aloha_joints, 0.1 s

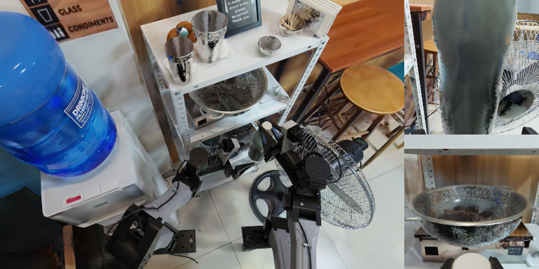R joints -13 34 42 -1 -37 3, 261 -147 -121, 91 41 10, 41 -91 0, 30. L joints -35 74 31 41 40 -4, 242 -103 -265, 25 -97 -4, -96 -26 8, 81. Camera -83 47 458, 50 0 -87, -5 -100 -2
[-0.613, 1.284, 0.540, 0.723, 0.703, -0.072, 0.88, -0.232, 0.585, 0.729, -0.019, -0.645, 0.061, 0.32]

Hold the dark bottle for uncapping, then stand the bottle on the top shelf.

[-0.661, 1.354, 0.621, 0.745, 0.635, -0.044, 0.88, -0.231, 0.589, 0.732, -0.026, -0.635, 0.059, 0.00]
